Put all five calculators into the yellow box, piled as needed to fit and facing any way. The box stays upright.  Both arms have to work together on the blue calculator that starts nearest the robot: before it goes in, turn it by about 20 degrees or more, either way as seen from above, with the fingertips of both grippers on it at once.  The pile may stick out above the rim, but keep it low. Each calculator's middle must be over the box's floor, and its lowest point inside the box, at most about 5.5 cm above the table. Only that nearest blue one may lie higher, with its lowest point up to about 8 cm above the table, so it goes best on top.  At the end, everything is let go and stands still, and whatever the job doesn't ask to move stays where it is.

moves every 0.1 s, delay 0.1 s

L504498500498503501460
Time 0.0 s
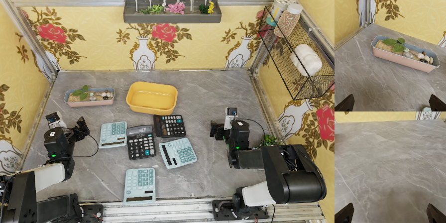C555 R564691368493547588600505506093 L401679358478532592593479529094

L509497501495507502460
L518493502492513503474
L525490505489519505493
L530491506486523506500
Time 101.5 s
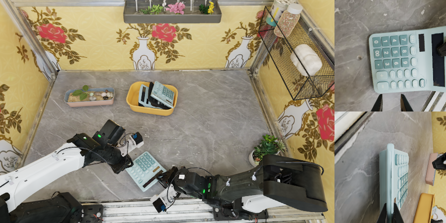C555 R493696306425555537460418542007 L466687318541591510559483421023

R484474502499496503494 L463475509499487502500
R482467507501500503494 L463474511500487501500
R480460512502504503494 L462476512500488501500
R478455516504507503494 L461480512500488501500
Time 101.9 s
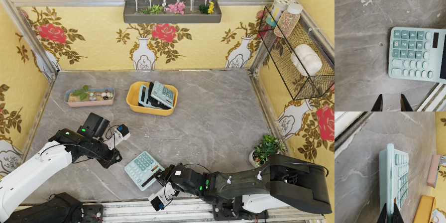C555 R491694307427559535456421542007 L454681321538591516572482433023

R478451523505510503494 L462483511500489501500
R481451529506514502494 L463484511501490500500
R482451532506516500494 L463484512501490500500
R486462525504513501494 L475486509502494500500
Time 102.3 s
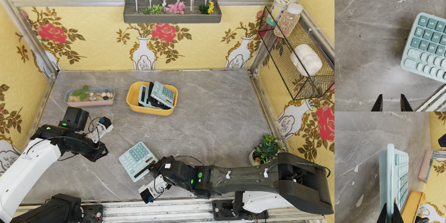C555 R485683313432559543457420542007 L440678325534592521583482447023

R489467527504513500494 L476487510502494500500
R491469531504515499494 L473488511501493500500
R487462537505517499494 L464488515501490500500
R487462529505513502494 L474490512501493500500
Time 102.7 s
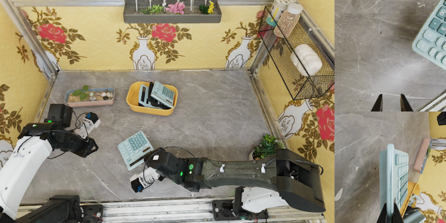C555 R481677321441561552457421544007 L431675329531592525589482457023

R489462531505513503494 L475491511501494500500
R491465533505514501494 L472491513501493500500
R488463540506517499494 L464490517501489500500
R490466531506513502494 L474491513502493500500
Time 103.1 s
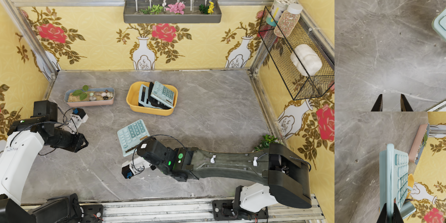C555 R478670330450562561459421546007 L421674332528592528593482469023

R492466532506513502494 L480492510502495500500
R494467535506514500494 L482492510502496500500
R490464543507516499494 L477492513502494500500
R492467533507513501494 L482492511502496501500
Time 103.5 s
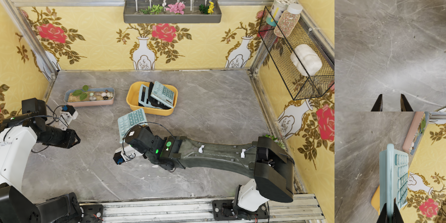C555 R474665339460561569460421547007 L413674335525592530596481478023

R496469532507514501494 L487492509503497501500
R497471535507514499494 L489492509503498501500
R493469544508516499494 L486492510503497501500
R497472535507514501494 L488492510503498501500
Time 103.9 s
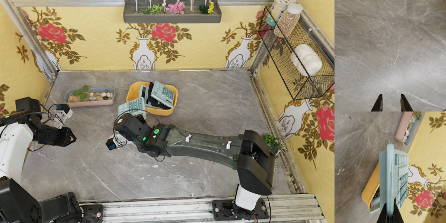C555 R471660350471560575461421548007 L409674336524592531597481482023

R500474534508514500494 L491493508503499501500
R500475536508514499494 L493493507503500501500
R496473545509515498494 L493493507503500501500
R499476535508513500494 L494493507503500501500
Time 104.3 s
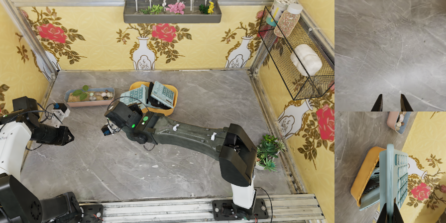C555 R468657361482557580463421548007 L408674336523592531597481485023

R504481535508513498494 L495492507503500501500
R506483536508514497494 L495492507503501501500
R502483542509515497494 L495492507503501501500
R503485534508513498494 L496493506503501501500
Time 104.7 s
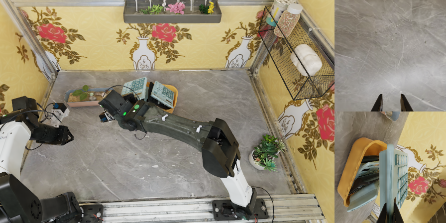C555 R466656373494554584465420549007 L407674337523592531597481485023

R508488528507512497494 L496493505503501501500
R508488521507510498494 L496493505503501501500
R506486520508509499494 L496493505503501501500
R505486518508509500494 L496493505503501501500
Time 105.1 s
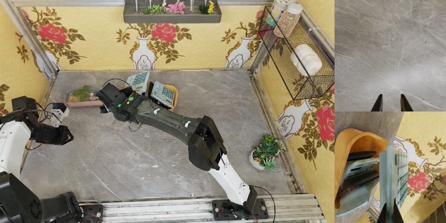C555 R466658381504552586465421549007 L407674337523592531597481485023

R505485515507508500494 L497493505503501501500
R505485512507507501494 L497493505
R505486510506506501494 L499495504
R505486510506506501494 L499497502
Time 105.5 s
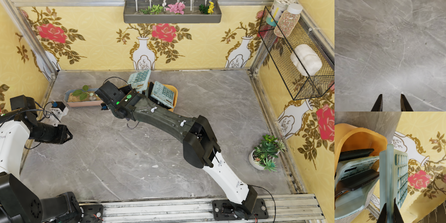C555 R467660385509550586464421549007 L406673338522592533597482484023

R504486512507506501494 L499498502
R504486509507506502494 L499498502
R504486508506506502494 L499498502
R503485507506505502494 L499498502
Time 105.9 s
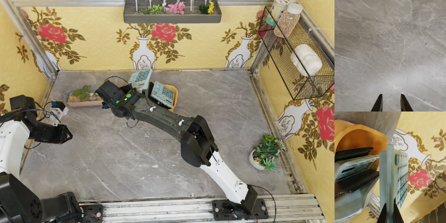C555 R467661388512549586464421550007 L406673338522592533597482484023

R503483507507505502494 L499498502
R504484505506505502494 L499498502
R504484504506504503494
R503484504506504503494
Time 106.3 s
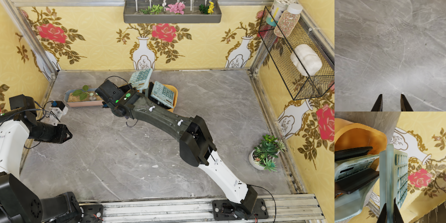C555 R467661389513548587464421550007 L406672338522592533597482484023

R503484503506504503494
R503484503506504503494
R503484503506504503494
R503484503506504503494
R503484503506504503494
R502485503505503503494
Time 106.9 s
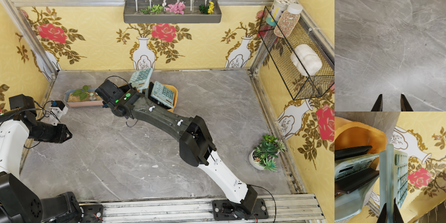C555 R468661389514548587464421549007 L406672338522591534597482484023

R501486502504502503494
R499488502503501503494
R499490501503501503494
R499491501503501503494
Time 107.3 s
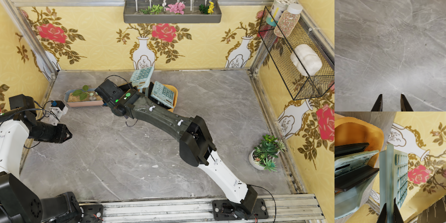C555 R468659389515546588466419548007 L406672338522591534597482484023

R499493501502500503494
R499493501
R499494500
R500495500
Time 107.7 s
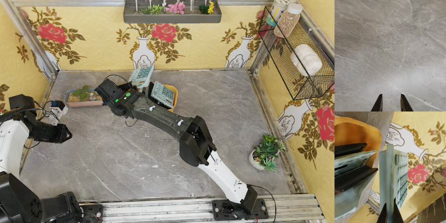C555 R468658389515545588467418547007 L406672338522591534597482484023

R500495500
R500495500
R500495500
R500495500
R500495500
R500495500
R500495500
R500495500
R500495500
R500496499
R500496499
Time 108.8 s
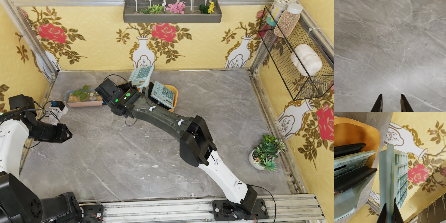C555 R468658390515545588467418547007 L406672338522591534597482484023

R500496499
R501506501500498497494
R502517502500497493494
R502525502500496492494
R501520502501496494494
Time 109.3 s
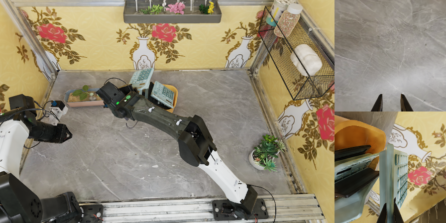C555 R468665390516545588463420548007 L406672338522591534597482484023

R499508503503497498494
R498495503504498501494
R497491503505498502494
R498493502504499502494
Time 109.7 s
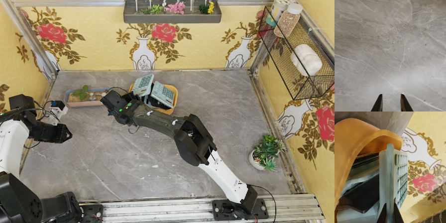C555 R469674390516545588458423547007 L406672338522591534597482484023

R500495501503499501494
R500494500
R501493500
R501493500
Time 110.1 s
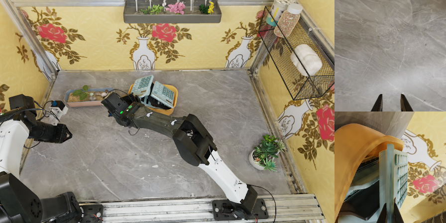C555 R468676391515544589458422546007 L406672338522591534597482484023

R502495499
R502496499
R502497499
R503497498
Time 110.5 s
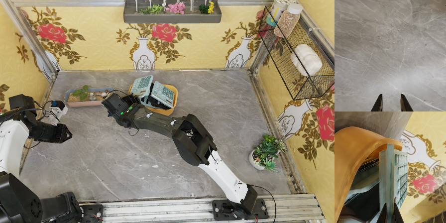C555 R468677391514543589460420545007 L406672338522591534597482484023

R503497498
R503497498
R503497498
R503497497
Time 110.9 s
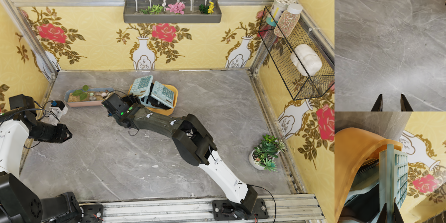C555 R468677391514542590460420544007 L406672338522591534597482484023

R503496498
R503497498
R503497498
R503496498
R503496498
R503496498
R504497497
R504497497
R503497498
R503495498499500498532
R502494499499500498532
R501492497499499498522
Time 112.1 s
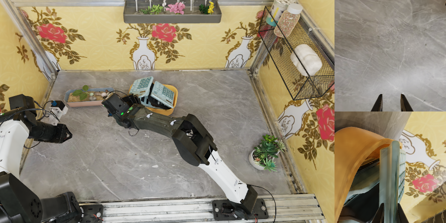C555 R468677391514542590460420544027 L406672338522591534597482484023

R498489495
R494483488
R492476481
R494468473
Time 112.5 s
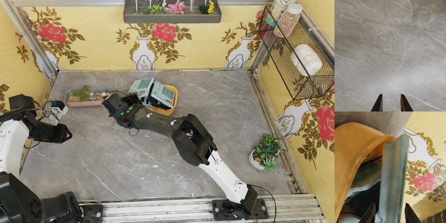C555 R469677391516542589459421545037 L406672338522591534597482484023

R496463465
R504465459
R514474456
R518487461
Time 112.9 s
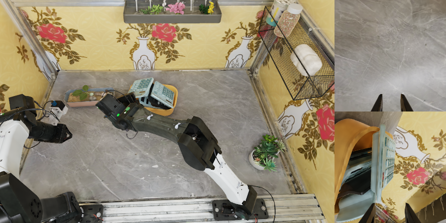C555 R468665382514541590460419543037 L406672338522591534597482484023

R520496462497501498500
R521500461497500499500
R521502462497500498500
R522500460
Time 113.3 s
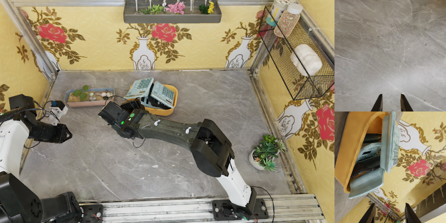C555 R475662371515541590459420544037 L406672338522591534597482484023

R521499463
R522503465
R516503474
R513505479
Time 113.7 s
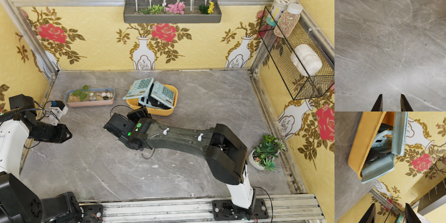C555 R482661361514541590459420544037 L406672338522591534597482484023

R512507481
R513508480
R511506481
R508504485
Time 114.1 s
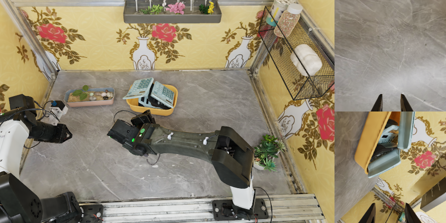C555 R486662356515541590460420544037 L406672338522591534597482484023

R507505488
R507507488
R508509487
R507508488
